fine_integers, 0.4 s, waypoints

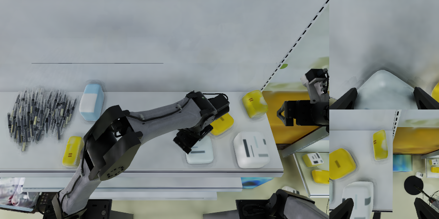R 259 -358 201, 47 2 -88, 1 -100 -1, 91. L 236 -68 32, 0 -4 -100, 69 -72 3, 84. Camera -17 31 715, 49 0 -87, 0 -100 0
25939,-35826,20089,-30314,-67,-7619,9101,23569,-6795,3213,28824,11603,-252,8395

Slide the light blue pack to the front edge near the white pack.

25936,-35815,20089,-30318,-59,-7594,9200,22382,-6198,2965,29176,11835,-1010,8370
